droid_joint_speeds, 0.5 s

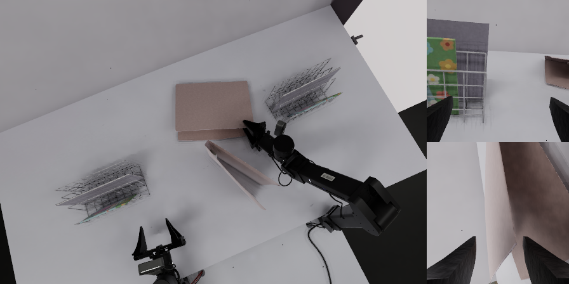R joints 19 98 41 39 -2 99, 442 -141 75, 89 35 -30, -34 6 -94, 42. L joints -1 2 0 0 4 -4, 240 285 117, 99 -10 -2, -10 -99 8, 88. Camera 253 68 922, 21 -8 -97, -39 -92 0

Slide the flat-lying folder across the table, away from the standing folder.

[-0.01, 0.11, 0.07, 0.14, -0.02, -0.01, 1.00, 0.00, 0.00, 0.00, 0.00, 0.00, 0.00, 0.00]
